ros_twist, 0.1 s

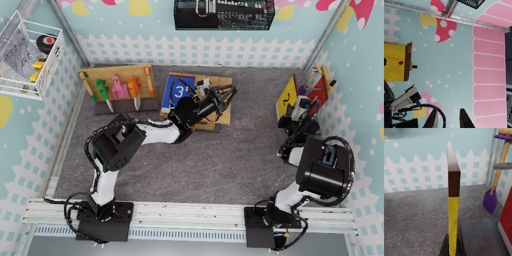R 401 -389 148, 99 -4 -14, -5 -100 -6, 4. L 374 -141 280, 52 -81 26, 4 33 94, 23. Camera -139 -19 922, 48 2 -87, 4 -100 0

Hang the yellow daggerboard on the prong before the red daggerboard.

right_twist: {linear: {x: 0.003, y: -0.017, z: -0.008}, angular: {x: -0.05, y: -0.01, z: 0.00}}
right_gripper: {position: 0.000}
left_twist: {linear: {x: 0.000, y: 0.000, z: 0.000}, angular: {x: 0.00, y: 0.00, z: 0.00}}
left_gripper: {position: 0.024}
